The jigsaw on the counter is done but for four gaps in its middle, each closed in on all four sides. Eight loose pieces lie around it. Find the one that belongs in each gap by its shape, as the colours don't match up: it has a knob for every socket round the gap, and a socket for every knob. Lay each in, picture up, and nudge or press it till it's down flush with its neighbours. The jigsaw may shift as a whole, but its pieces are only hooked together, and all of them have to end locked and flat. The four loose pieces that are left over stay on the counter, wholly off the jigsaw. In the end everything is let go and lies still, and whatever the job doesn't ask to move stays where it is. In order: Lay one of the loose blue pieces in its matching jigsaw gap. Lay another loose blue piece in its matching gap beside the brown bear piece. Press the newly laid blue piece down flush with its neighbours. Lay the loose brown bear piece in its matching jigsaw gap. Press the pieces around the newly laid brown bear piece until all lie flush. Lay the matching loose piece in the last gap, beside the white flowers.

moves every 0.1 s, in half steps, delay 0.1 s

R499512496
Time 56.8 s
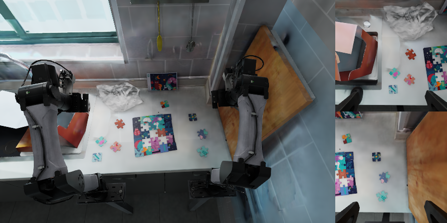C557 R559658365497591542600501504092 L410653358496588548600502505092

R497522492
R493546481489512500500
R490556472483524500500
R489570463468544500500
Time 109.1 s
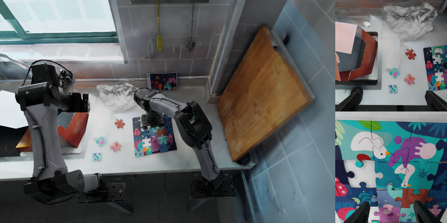C557 R482723369499600500598501517063 L410653358496588548600502505092

R509542501496502495500
R506530500
R503514501
hold
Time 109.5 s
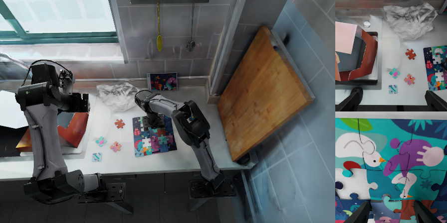C557 R483728369501600498599500517063 L410653358496588548600502505092

hold
hold
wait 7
R502498499500500500495
R502498499500500500495
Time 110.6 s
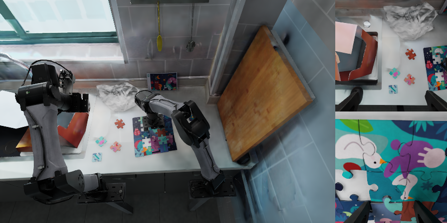C557 R483728370500600498599500517062 L410653358496588548600502505092

hold
hold
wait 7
R502498499500500500495
R502498499500500500495
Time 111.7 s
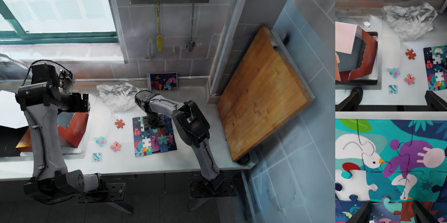C557 R483729370501600498599500516057 L410653358496588548600502505092

hold
hold
hold
hold
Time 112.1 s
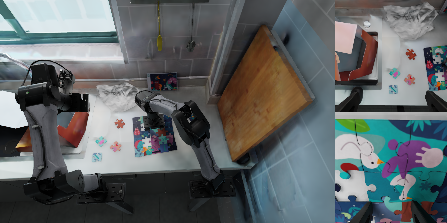C557 R484729370501600498599499516054 L410653358496588548600502505092

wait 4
R497496499
R497492499
R497484499
R497476499499500504500
R496468495498500507516
R495458491497500510516
R494458489498500511509
R494462487498500511500
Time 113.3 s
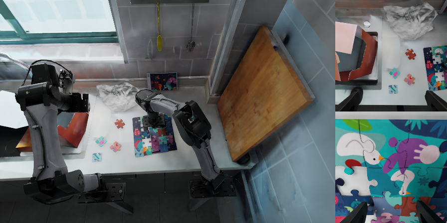C557 R484726369499600498599501516069 L410653358496588548600502505092

R493476486497500510500
R494486487496500508500
R494496489498500505500
R494500494
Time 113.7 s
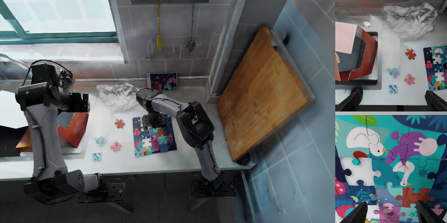C557 R484724368496600497599504516069 L410653358496588548600502505092

R491496499
R486492503503500508500
R485488505503500508500
R485488505503500508500
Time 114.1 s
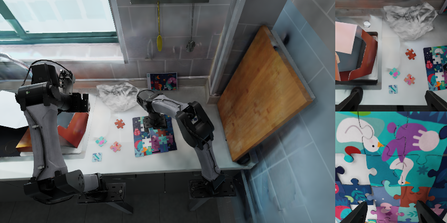C557 R485725366497600495599503516069 L410653358496588548600502505092

R484488508503500508500
R484486508503500508500
R486486507505500507500
R486488509505500507500
R489488510504500505500
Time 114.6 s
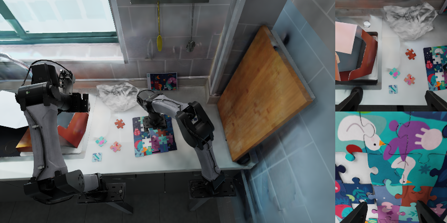C557 R484724366496600495599505516069 L410653358496588548600502505092

R490494508
R494496506
R497500503
hold
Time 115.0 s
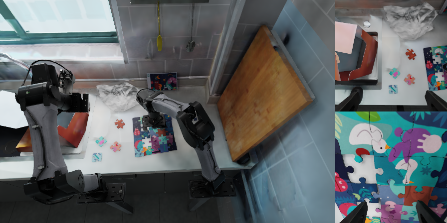C557 R483723367494600496598507516069 L410653358496588548600502505092

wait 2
R494502489
R490502476
R482502455
R478504436
R478506425
R480508431
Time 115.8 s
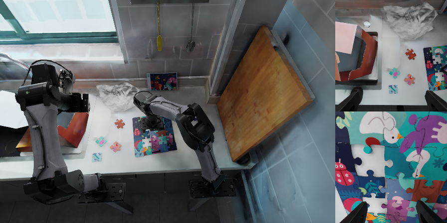C557 R479723362493600497598507518069 L410653358496588548600502505092

R489514451499508498500
R496518465499508498500
R503520478499508498500
R505522483499506498500
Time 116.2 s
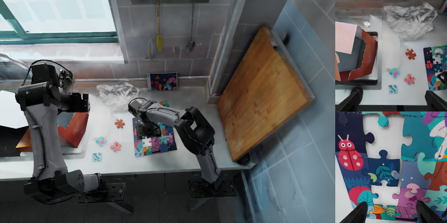C557 R476724355493600497598507518069 L410653358496588548600502505092

R506522487
R506522487
R506522487
R506522487
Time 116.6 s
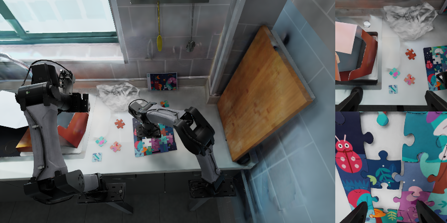C557 R476725355492600498598508517069 L410653358496588548600502505092

R508522487498502494500
R510522486498502494500
R512522485495502493500
R514524485495504493500
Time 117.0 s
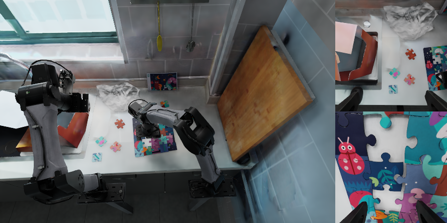C557 R475725355491600499598509517069 L410653358496588548600502505092

R514522485495504493500
R514522485495504493500
R514522485495502493500
R514522485495502493500
R512520485495502493500
R506514492
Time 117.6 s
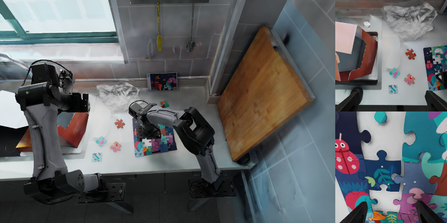C557 R476727354492600498598508516069 L410653358496588548600502505092

R503510497
R504508499
R504508499
R504508499
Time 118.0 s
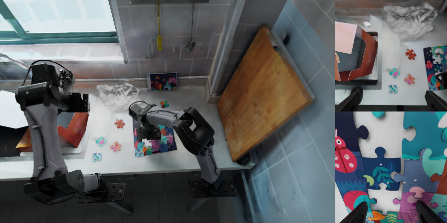C557 R476727353493600497598508516069 L410653358496588548600502505092

R504508499
R504504499
hold
R504502499
R504502499
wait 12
R502502499500500500496
hold
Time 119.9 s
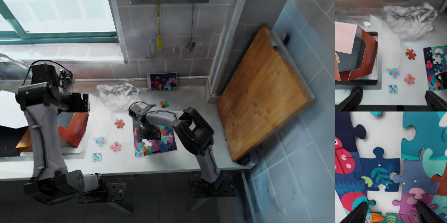C557 R476728353493600497599507516069 L410653358496588548600502505092

hold
hold
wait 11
R497500499500500500495
R499500498500500500495
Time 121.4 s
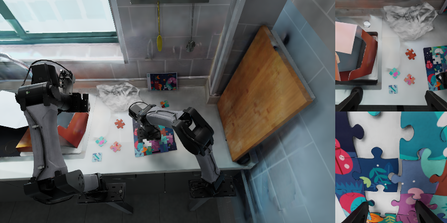C557 R477728353494600497599506516065 L410653358496588548600502505092

hold
R496500499
R496500499
R496500499
R495500498
R496500499
R495500498
R495500498
R496500499
R496500499
R495500498
R495500498
R495500498
R496500499
R496500499
R495500498
R495500498
R495500498
R496500499
R495500498
R495500498
R496500499
R496500499
R496500499
R495500498
R495500498
R496500499
R496500499499500503494
R496500499499500503494
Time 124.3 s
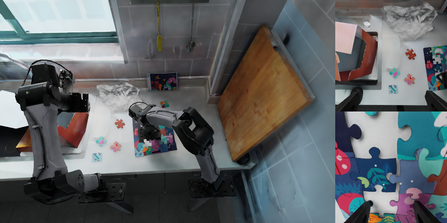C557 R477728353495600498599505516061 L410653358496588548600502505092

R493500498
R490498497
R490498497
R490498497
R490498497
R490498497
R490498497
R490498497
R490498497
R490498497
R490498497
R490498497
R490498497
R490498497
R490498497498500505494
R491498499498500505494
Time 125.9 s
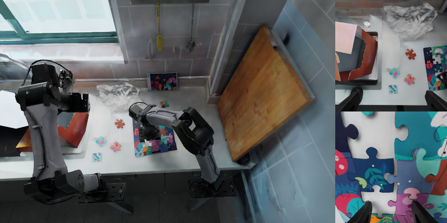C557 R478728353496600498599504516055 L410653358496588548600502505092

R489498498
R487498498498500507500
R487498498498500507500
R487498498498500507500
R487498498498500507500
R489498498498500505500
R489498498498500505500
R490498497
R490498497
R490498497
R490498497
R490498497
R490498497
R490498497
R490498497
R490498497
R490498497
R490498497
R490496497
R490496497
R490496497
R490496497
R490496497
R490496497
R490496497
R490496497
R490496497
R490496497
R490496497
R490496497
R490496497
R490496497
R490496497
R490496497
R490496497
R490494497
R490494497
R490494497
R491494499498500505495
R489494498498500505495
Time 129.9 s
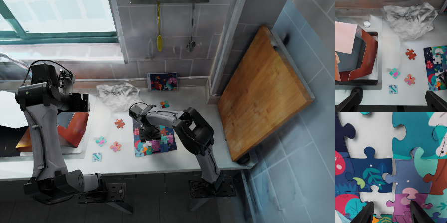C557 R479728353497600498599503516050 L410653358496588548600502505092

R489494500
R489494500
R489494500
R489494500
R489494500
R489494500
R489494500
R489494500
R489494500
R489494500
R489494500
R489494500
R487494500
R489494500
R489494500
R487494500
R489494500
R489494500
R487494500
R489494500
R489494500
R489494500
R487494500
R489494500499500504495
R489494500499500504495
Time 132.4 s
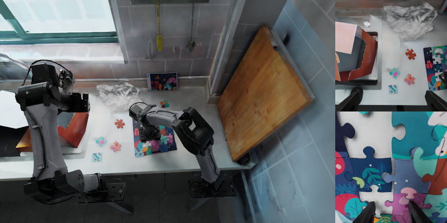C557 R479728353497600498599503515046 L410653358496588548600502505092

R489494500
R489494500
R489494500
R489494500
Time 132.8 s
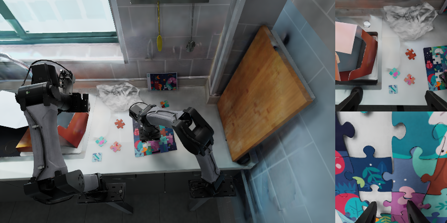C557 R479728353497600497599504515043 L410653358496588548600502505092

R490494501
R492494501
R492494503
R495494504
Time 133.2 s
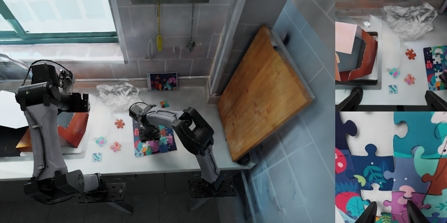C557 R478728353496600496599505515043 L410653358496588548600502505092

R495494504
R498496505
R498496507
R503496509
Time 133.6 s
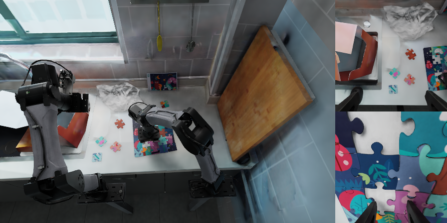C557 R476728352493600495599507516043 L410653358496588548600502505092

R506498511
R508498510
R507498508
R509500507
R508500506
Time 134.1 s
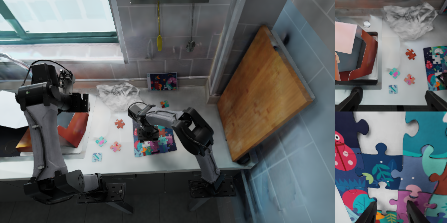C557 R476728352493600496598508516043 L410653358496588548600502505092

R508500504
R504500501
hold
hold
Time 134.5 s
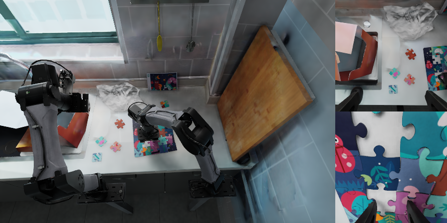C557 R476728353494600497599506516043 L410653358496588548600502505092

hold
hold
R499492498500502494493
R497486499501504485493
R496484499499506485486
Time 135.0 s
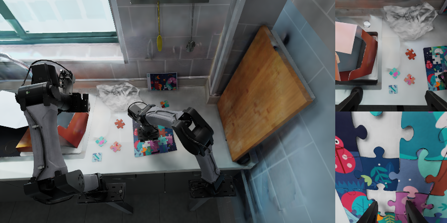C557 R476727354495600498599506515038 L410653358496588548600502505092

R495490493498508488486
R505504483494506489486
R505512479494506489486
R504518480495504491487
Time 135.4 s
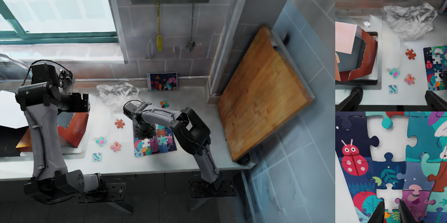C557 R473725355497600500599503512018 L410653358496588548600502505092

R502520480495502493491
R503520484496502495500
R502520489
R505520490
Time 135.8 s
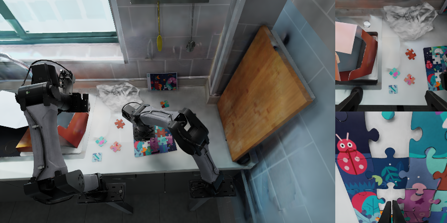C557 R473726353499600499599501511003 L410653358496588548600502505092

R503522490
R503520490
R503520490
R504518492
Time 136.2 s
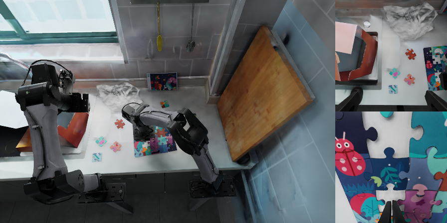C557 R473727353499600499599501511003 L410653358496588548600502505092

R504518492
R506518492
R506518492
R506516492
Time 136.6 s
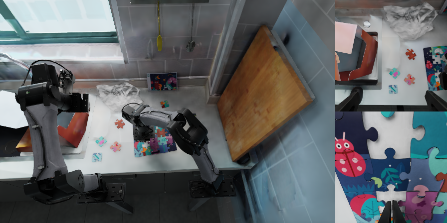C557 R473728353499600499599501511003 L410653358496588548600502505092

R502510495
R501504497
hold
hold
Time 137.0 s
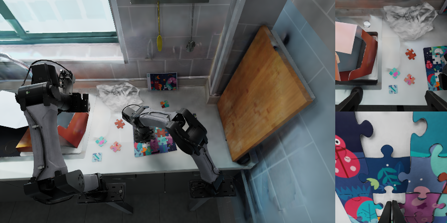C557 R473729352501600498599500511003 L410653358496588548600502505092

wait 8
R500500500500498500506
R499500498500498500506
hold
R504502499
R504502499
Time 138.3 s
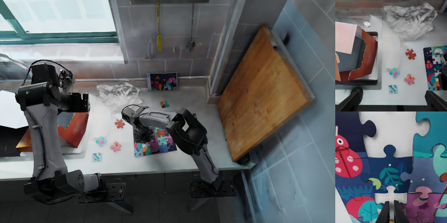C557 R473729352500600498599500511008 L410653358496588548600502505092

hold
hold
hold
hold
hold
R504502499
R504502499
R504502499
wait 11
R504502499
hold
hold
hold
R504502499
hold
R504502499
R504502499
R504502499
hold
R504502499
R504502499
hold
hold
R504502499
R504502499
hold
hold
R504500499500500500505
R504502499499500498505
R506502500
R506502500
R506502500
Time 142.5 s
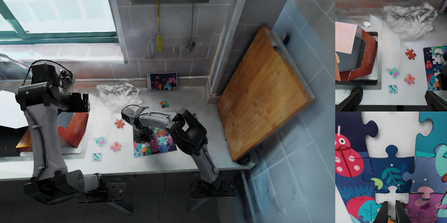C557 R472729352499600499599501512012 L410653358496588548600502505092

R506502498
R506502500
R506502498
R506502498
R506500498
R506500498
R506500498
R506502498
R506500498
R506500498
R505500496
R505500496
R506500498
R506500498
R506500498
R502500499
R501500502
hold
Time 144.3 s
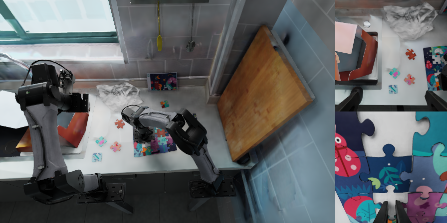C557 R473729352501600499599499512012 L410653358496588548600502505092

hold
R501500502
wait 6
R499500503501500502495 L504512505
R499498503499500503495 L510526509
R497496503 L517558519482492498500
R492492503 L524578527471484497500
R492482503 L528600539452470496500
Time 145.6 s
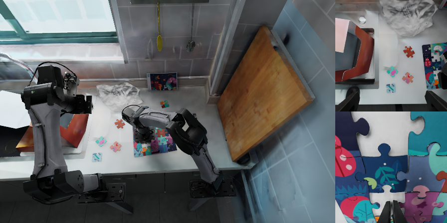C557 R474729352502600498599498512005 L413658359498590544600500504092

R492472503 L528628539432458494500
R492458503 L530640536428448489500
R487446505503500508500 L531632527435442489500
R488408508506498511540 L536626524459436493500
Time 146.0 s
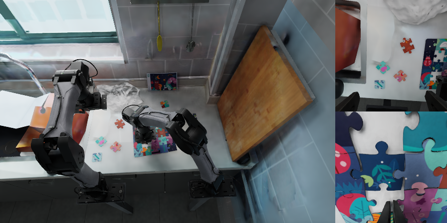C557 R475728351505600496599496512005 L420680368500599512598498518092

R491374510510498511540 L541626528478436497500
R510334509520492514540 L548626534492442501500
R529300511529486517540 L545632544496448501500
R563292512540480518539 L538616548501460502500
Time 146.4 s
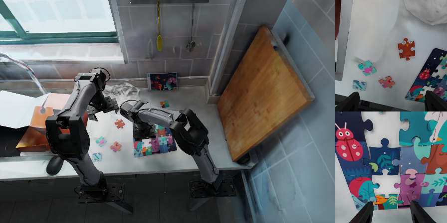C557 R476717351505600497599496514062 L427699372501600498590500544092

R586300517546476518520 L531600546503470501500
R612326518548474515505 L523570534503480501500
R628352515547474513500 L516552522501488502500
R634368513546472511500 L508534506496492501500
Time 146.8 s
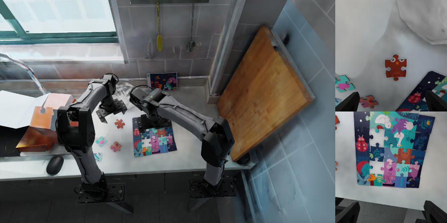C557 R489689353496599516597501524091 L432713379501600500584499555092

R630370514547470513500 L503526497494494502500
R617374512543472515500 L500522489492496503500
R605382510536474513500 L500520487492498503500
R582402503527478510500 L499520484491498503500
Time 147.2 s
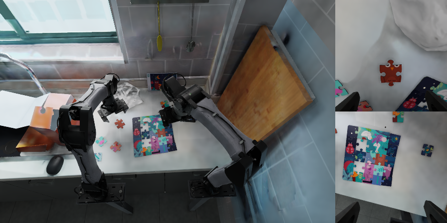C557 R511672356490594532595499531091 L433714381501600503582498557092

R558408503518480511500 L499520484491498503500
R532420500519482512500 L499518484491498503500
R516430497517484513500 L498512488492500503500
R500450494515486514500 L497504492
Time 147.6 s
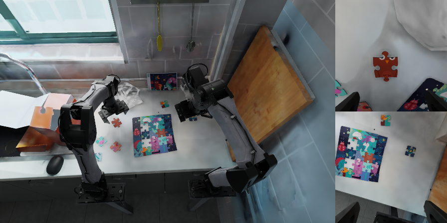C557 R524663357490594534593497535091 L433716380501600500582499557092

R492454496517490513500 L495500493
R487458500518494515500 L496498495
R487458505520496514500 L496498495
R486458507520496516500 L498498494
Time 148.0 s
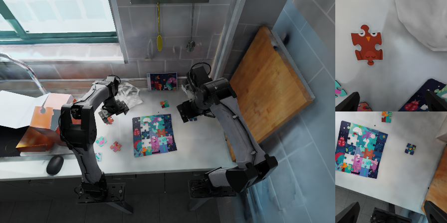C557 R525663356489594531592498539091 L433717380500600500582500557092

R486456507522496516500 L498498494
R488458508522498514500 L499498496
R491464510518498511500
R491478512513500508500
